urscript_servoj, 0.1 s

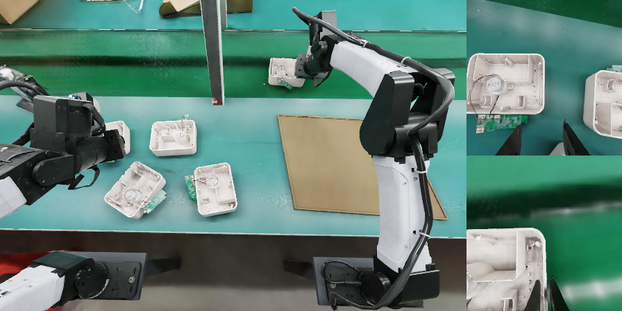R joints 9 149 128 -35 10 13, 629 -242 25, 57 -7 -82, -12 -99 0, 8. L joints -10 67 37 -24 -14 -19, 302 303 101, 61 16 -78, 25 -97 0, 38. Camera 56 -7 552, 43 2 -90, 2 -100 -1
servoj([0.1497, 2.6024, 2.2377, -0.6163, 0.1703, 0.2193]) # right
rq_move(232) # right
servoj([-0.1708, 1.1695, 0.6444, -0.4149, -0.2522, -0.3335]) # left
rq_move(149) # left

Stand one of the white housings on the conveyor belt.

servoj([0.1507, 2.5626, 2.2112, -0.6140, 0.1731, 0.2188]) # right
rq_move(197) # right
servoj([-0.1169, 1.3058, 0.7065, -0.3426, -0.2149, -0.2823]) # left
rq_move(140) # left
